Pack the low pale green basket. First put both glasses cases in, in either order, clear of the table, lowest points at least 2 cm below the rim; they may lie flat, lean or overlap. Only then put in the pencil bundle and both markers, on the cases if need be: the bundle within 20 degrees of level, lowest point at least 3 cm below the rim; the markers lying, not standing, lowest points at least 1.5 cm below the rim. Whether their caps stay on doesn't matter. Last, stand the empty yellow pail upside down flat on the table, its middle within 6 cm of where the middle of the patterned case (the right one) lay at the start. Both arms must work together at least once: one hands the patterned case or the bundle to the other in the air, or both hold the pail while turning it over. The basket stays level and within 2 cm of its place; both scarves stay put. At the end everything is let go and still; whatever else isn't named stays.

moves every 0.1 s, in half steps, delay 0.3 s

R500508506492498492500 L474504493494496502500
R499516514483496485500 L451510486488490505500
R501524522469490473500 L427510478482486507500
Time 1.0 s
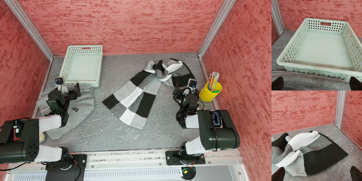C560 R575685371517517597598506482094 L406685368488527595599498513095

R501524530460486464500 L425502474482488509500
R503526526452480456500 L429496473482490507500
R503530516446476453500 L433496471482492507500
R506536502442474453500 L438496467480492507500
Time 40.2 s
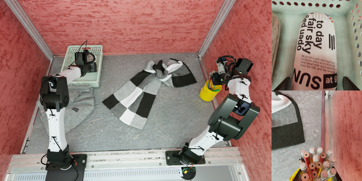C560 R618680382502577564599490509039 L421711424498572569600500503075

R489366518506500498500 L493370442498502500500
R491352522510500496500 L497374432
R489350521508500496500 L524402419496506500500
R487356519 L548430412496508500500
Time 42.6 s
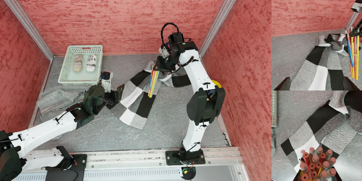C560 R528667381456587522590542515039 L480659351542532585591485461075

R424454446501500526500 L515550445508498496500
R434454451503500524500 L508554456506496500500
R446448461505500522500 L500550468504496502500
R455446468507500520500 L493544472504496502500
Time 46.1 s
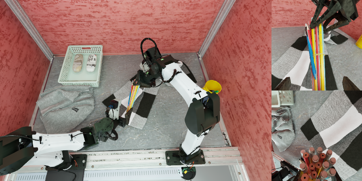C560 R503672360445583508584554507039 L490676332547524585588485456074

R494456502512498511500 L525482527501502488500
R492456502512498511500 L521488527500502490500
R492456502512498511500 L519488531500502490500
R492456502512498511500 L519488527500502490500
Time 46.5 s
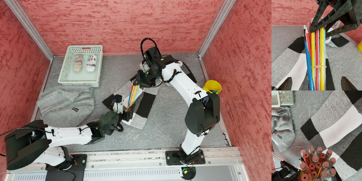C560 R503672360445583508584554507039 L494677338546524585588481457070

R492456502512498511500 L519486525500502490500
R494456502512498511500 L519486525500502490500
R494458504512498511500 L519486525500502490500
R494466504512498509500 L515486523500502492500
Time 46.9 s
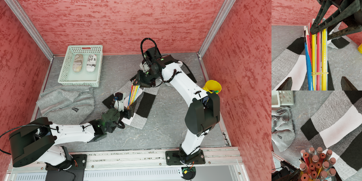C560 R503672360445583508584554507039 L495678341546524585588479458070

R494476506508498506500 L513486517502502492500
R496480508508498506500 L511486513502502494500
R496480506508498504500 L510486510
R496482506508500504500 L510486510
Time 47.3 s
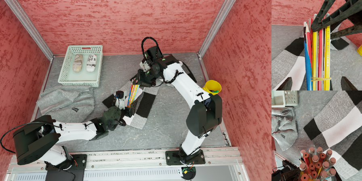C560 R503669359443582509582556509039 L497678344547524585588476458070

R496482506508500504500 L510486510502500496495
R496482506508500504500 L510486510502500496495
R496482506506500504500 L508488510502500496490
R498482504506500504500 L510490508500502496490
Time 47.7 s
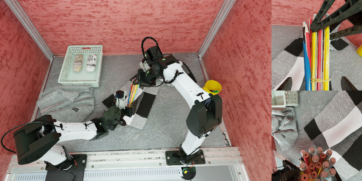C560 R502669360443582509582556509039 L497678344547524585587476458069

R498482504506500504500 L510490508500502496490
R498482504506500504500 L510490508500502496490
R498482504506500504500 L508490508502502496490
R498482504506500504500 L508490508502500496490
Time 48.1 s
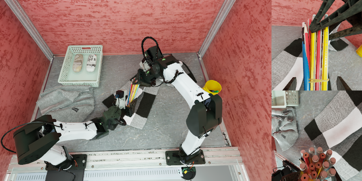C560 R502669360443582510582556509039 L497678344547523585587475458055

R498484504506500504500 L506490508502500498490
R498486504 L506492508502500498490
R498492504 L506490506502502498490
R498498504 L506494506500502498490
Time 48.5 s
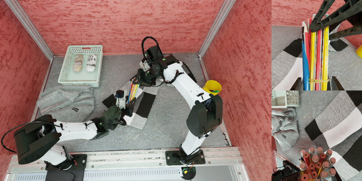C560 R502668360442581510582557510039 L497677344548523585587475458041

R498498504 L504494506500500498495
R498498504 L504492508500500498495
R498498504 L504494508502500498495
R498498504 L504494506500500498505
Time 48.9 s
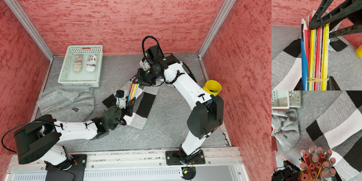C560 R502667360442581511581557510039 L498677344548523585587475458036

R498498504 L504494508
R498498504 L504494508
R498498504 L504494506
R498498504 L504494506
R498498504 L504494508
L504492506
R498498504 L504494506
L504494506
L504494506
L504494506
L504494506
L504494506
L504496504
R502504496 L504498500
R502504496 L504500500
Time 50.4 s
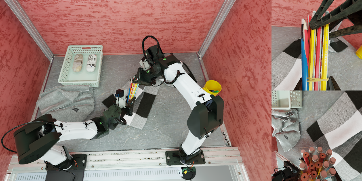C560 R502667361441580512581558511039 L497677345547522585587475458036

R502504496 L504500500
R502504496 L504500500
R500504494 L504500500
R500504494 L504500500
R502504496 L504500498
R500504494 L504500498
R500504494
R500504494
R500504494498498500530
R500504494496498500530
R502506496498500498517
R506510498498500494500 L500492500
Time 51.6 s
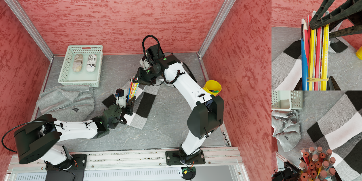C560 R502666361440579512580559511051 L498677345548523585587474458036

R510512498498502492500 L498490502
R510512498498502492500 L498490502
R520494509498502492500 L486494499504496502500
R529474519498502492500 L474500495502492504500
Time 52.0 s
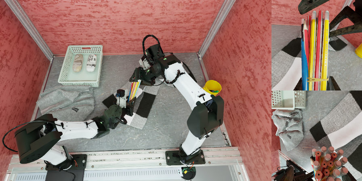C560 R501665361439578512579560512068 L498678345549524584587474457036

R547462530498502492500 L454496542499486512500
R562466535496504490500 L434494589495480520500
R590506534491514482500 L412484628491476524500
R609544531483524475500 L407470640491478524500
R625570528479532471495 L404482624487482525500
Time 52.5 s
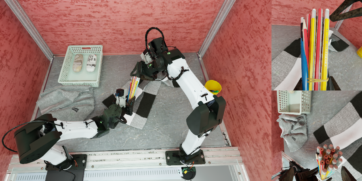C560 R503655365437576516578562513068 L496678348545526586589476461036

R631574532481536469495 L397502611481486527500
R637578529481538469494 L387516601477488529500
R639580523481538469500 L381516596475488527500
R641576515481540469495 L378516590475490525500
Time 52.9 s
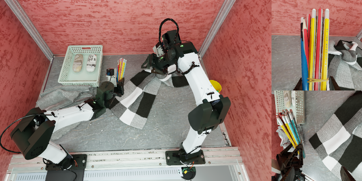C560 R518652373442578524580559503065 L479671372528531591595481477036

R642568509483540469500 L376518586473490521500
R642560503483542471495 L372530580471492521500
R642554497485542471500 L370540576469492519500
R645548489487542471495 L372560572467494518500
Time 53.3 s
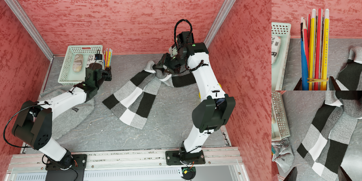C560 R537659378454583531584552485058 L458670391514542589599488490036

R645544483487542471500 L377572570465496516500
R643540473487542471495 L385586563465498514500
R642538469485542473500 L391594555465500512500
R640540459483542473500 L404594541470502509500
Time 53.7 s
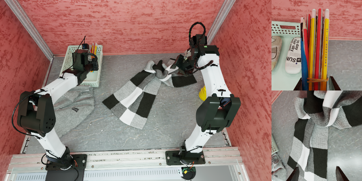C560 R558665380468588535583544465052 L435674406503555584600494500036

R638540453483542473500 L414590534474502507500
R629538446481540475495 L439588527480504505500
R621534442481538477495 L459584526486504505500
R605530443483534479500 L481576521492506504500
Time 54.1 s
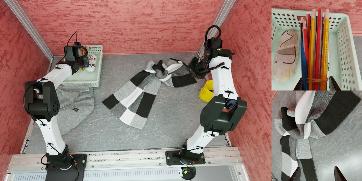C560 R578668378483591538576537447048 L416689417498567574600498505036

R591530442483530479500 L493568520496506504500
R571528447483524481500 L497548518
R558524453483520483500 L497528524506502502500
R542522460485514487500 L495506522508502502500
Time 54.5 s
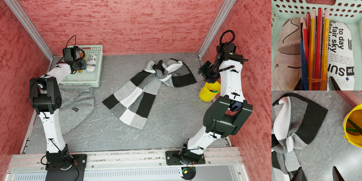C560 R596671373496593537566530431044 L409705420497575566600499505036

R530520463484510489500 L497504516506502502500
R520520467486506491500 L498502510
R516520469486506491500 L498502508
R516520469486506491500 L498502508
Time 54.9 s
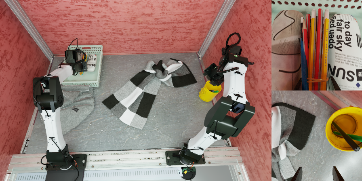C560 R602671371501593536563527427044 L409708422497575567600499504036

R516520469486506491500 L498502508
R516520469486506491500 L498502508
R516520469486506491500 L498502508
R516518469486504491500 L498502504
R516518469486504491500
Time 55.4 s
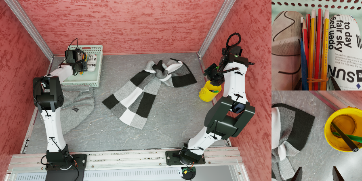C560 R602671371502593536563527427044 L409708422498574567600499504036

R513516473488504493500
R511514475488504493500
R511512475488504493500
R511512477488504493500
